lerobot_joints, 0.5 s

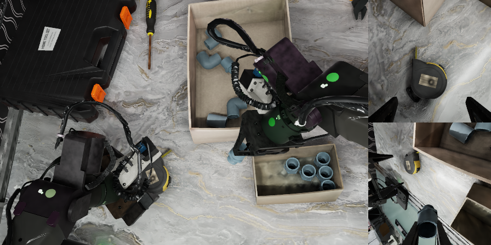R joints 41 97 78 -52 -33 28, 220 9 160, -16 58 -80, 26 -75 -60, 23. L joints -13 48 27 -44 16 33, 175 217 78, 32 -35 -88, -75 -66 -1, 94. Camera -1 -5 868, 35 16 -92, 6 -99 -15
{"right_j1.pos": 41.4, "right_j2.pos": 96.9, "right_j3.pos": 77.5, "right_j4.pos": -52.0, "right_j5.pos": -32.6, "right_j6.pos": 28.2, "right_grip.pos": 24, "left_j1.pos": -12.8, "left_j2.pos": 48.4, "left_j3.pos": 26.7, "left_j4.pos": -44.4, "left_j5.pos": 16.1, "left_j6.pos": 32.7, "left_grip.pos": 99}

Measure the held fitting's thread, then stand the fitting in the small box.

{"right_j1.pos": 40.0, "right_j2.pos": 101.6, "right_j3.pos": 80.8, "right_j4.pos": -58.8, "right_j5.pos": -38.9, "right_j6.pos": 29.3, "right_grip.pos": 13, "left_j1.pos": -12.7, "left_j2.pos": 47.8, "left_j3.pos": 25.8, "left_j4.pos": -41.8, "left_j5.pos": 16.9, "left_j6.pos": 33.9, "left_grip.pos": 100}
